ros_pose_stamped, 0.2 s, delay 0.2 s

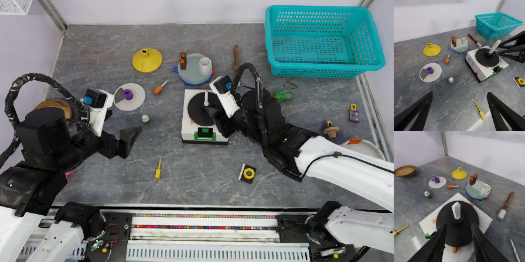R 307 -31 141, 66 59 -47, 67 -74 0, 42. L 239 203 183, 71 -45 -54, -49 -87 7, 95. Camera 5 -2 693, 38 3 -92, 1 -100 -3
right_pose: {position: {x: 0.3072, y: -0.0313, z: 0.1413}, orientation: {x: -0.801, y: -0.307, z: -0.480, w: 0.184}}
right_gripper: {position: 0.0424}
left_pose: {position: {x: 0.2389, y: 0.2025, z: 0.1829}, orientation: {x: 0.854, y: -0.208, z: 0.453, w: 0.151}}
left_gripper: {position: 0.0950}

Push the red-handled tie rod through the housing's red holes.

right_pose: {position: {x: 0.2755, y: -0.1064, z: 0.1263}, orientation: {x: -0.853, y: -0.314, z: -0.390, w: 0.146}}
right_gripper: {position: 0.0417}
left_pose: {position: {x: 0.2362, y: 0.2181, z: 0.2037}, orientation: {x: 0.858, y: -0.196, z: 0.464, w: 0.105}}
